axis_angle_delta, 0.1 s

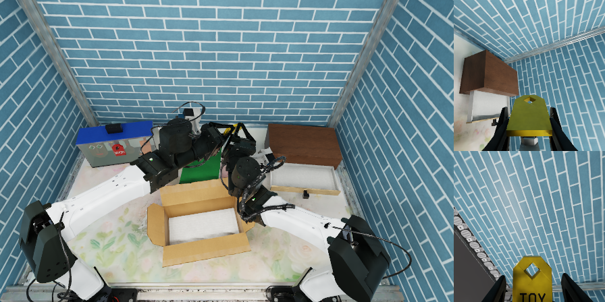R 381 -95 345, 99 0 15, 14 33 -93, 54. L 371 -67 355, 67 -73 -16, -14 -33 93, 39. Camera -132 -48 875, 64 -2 -77, -1 -100 2

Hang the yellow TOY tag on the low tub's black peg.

right position: -2.2 -0.1 -0.3; rotation: -0.70 -0.54 -0.47 0.2; gripper: 5.5
left position: 0.0 0.1 0.0; gripper: 0.0
